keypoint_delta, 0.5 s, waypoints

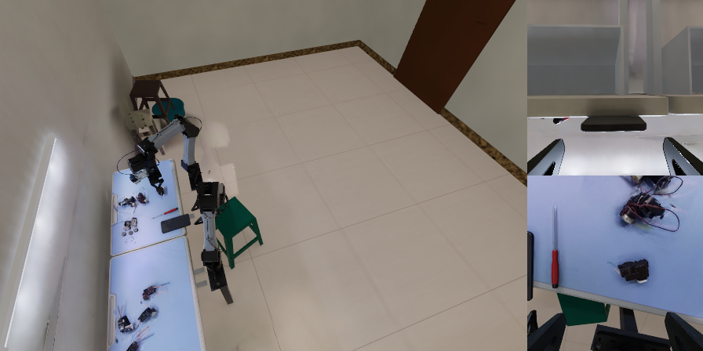R -609 1149 861, -13 99 -9, -56 0 83, 92. L -391 1286 716, -83 46 -31, 36 0 -93, 91. Camera 1466, 0 79 62, 100 0 0

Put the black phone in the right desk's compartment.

R500500500502500496497500504 L460508484498494496496495505
